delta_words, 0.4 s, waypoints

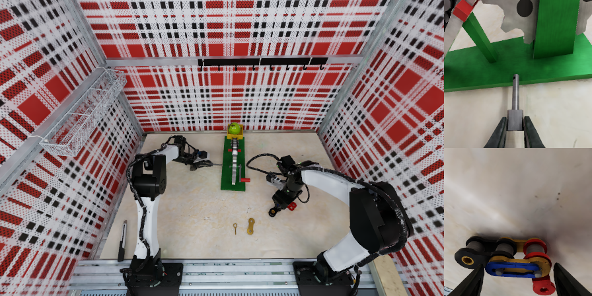R 266 757 313, -5 100 -5, 78 7 62, 74. L -79 759 524, 87 48 7, -6 25 -97, 18. Camera 806, -1 77 64, 100 1 0

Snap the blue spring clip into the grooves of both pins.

R right 4 away 2 tipaway 0 close 15 L right 0 close 15
